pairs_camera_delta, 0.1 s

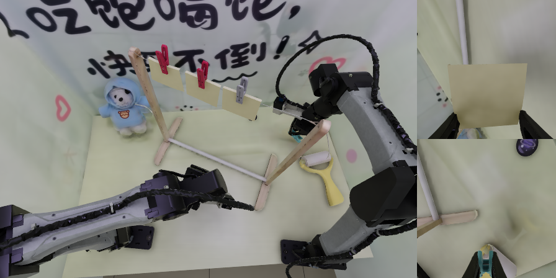R 285 -27 668, -18 39 90, 53 -73 43, 15. L -28 133 612, 18 0 98, -34 94 6, 67. Camera 754, 0 -41 -91

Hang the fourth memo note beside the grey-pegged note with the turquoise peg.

R: position x=-27 y=-29 z=-90 rotation rx=+12.5 ry=-11.8 rz=+10.8 grip=-15 | L: position x=+42 y=-61 z=-80 rotation rx=+21.2 ry=+10.5 rz=-0.6 grip=-10
